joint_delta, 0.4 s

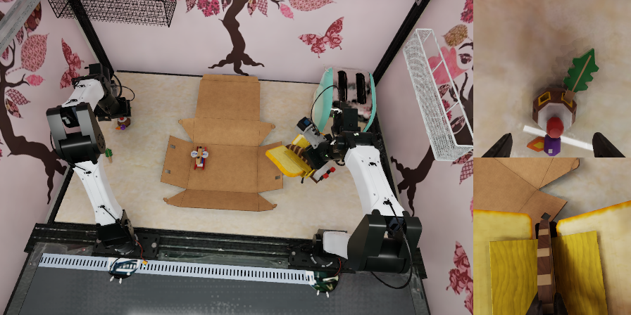R joints 0 71 57 -53 -22 -39, 279 -243 156, 37 37 -85, 69 -72 -2, 9. L joints 17 124 100 -51 0 1, 460 437 56, 25 7 -97, 26 -97 0, 69. Camera -184 -35 915, 50 1 -87, 6 -100 2

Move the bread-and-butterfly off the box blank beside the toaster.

R402473452537528547491 L500500500500500500501
